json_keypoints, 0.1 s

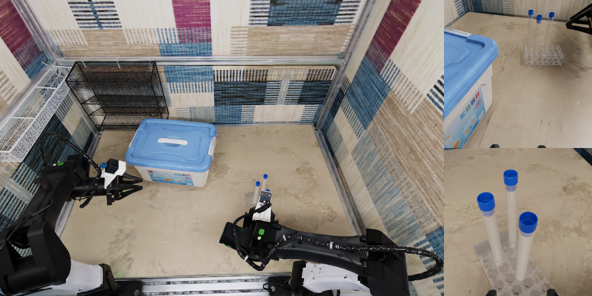R 209 -196 157, 85 -28 -44, -29 -96 4, 34. L 267 206 236, 21 -93 -31, -97 -23 1, 25. Camera -122 -53 886, 63 -2 -77, -3 -100 0
{"right": {"points": [106.9, -162.0, 210.7, 217.0, -169.6, 156.3, 201.1, -221.6, 158.5]}, "left": {"points": [241.7, 316.8, 274.0, 245.7, 200.7, 236.6, 289.3, 210.9, 236.4]}}

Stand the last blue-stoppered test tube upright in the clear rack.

{"right": {"points": [105.8, -161.8, 219.8, 216.2, -167.3, 165.4, 199.9, -220.6, 166.2]}, "left": {"points": [241.9, 317.0, 274.1, 245.6, 200.8, 236.6, 289.8, 211.2, 236.3]}}
